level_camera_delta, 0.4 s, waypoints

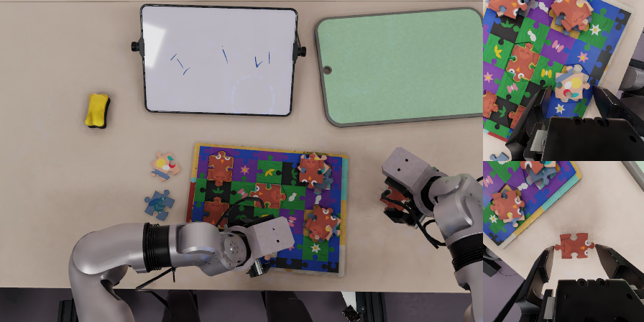R 276 813 136, -22 96 17, 64 1 77, 67. L 29 840 54, 41 90 13, 30 0 -95, 67. Camera 859, -1 97 24, 100 1 0

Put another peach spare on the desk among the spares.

R500500500500500500494 L500500500500501500483
